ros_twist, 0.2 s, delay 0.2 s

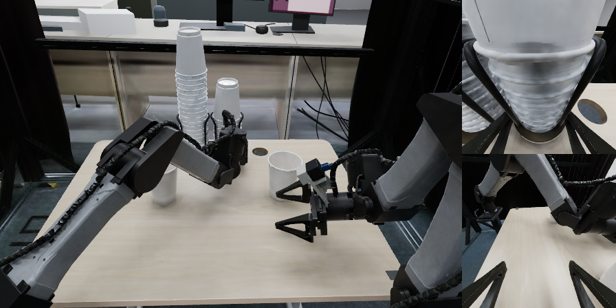R 246 -134 93, 17 96 -20, 99 -17 1, 93. L 587 -27 46, 98 0 -21, 0 -100 -1, 74. Camera -248 -1 553, 84 -4 -54, -3 -100 2

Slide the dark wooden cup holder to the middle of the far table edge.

right_twist: {linear: {x: 0.000, y: 0.000, z: 0.000}, angular: {x: 0.00, y: 0.00, z: 0.00}}
right_gripper: {position: 0.093}
left_twist: {linear: {x: 0.002, y: 0.002, z: -0.002}, angular: {x: 0.02, y: 0.00, z: 0.00}}
left_gripper: {position: 0.093}
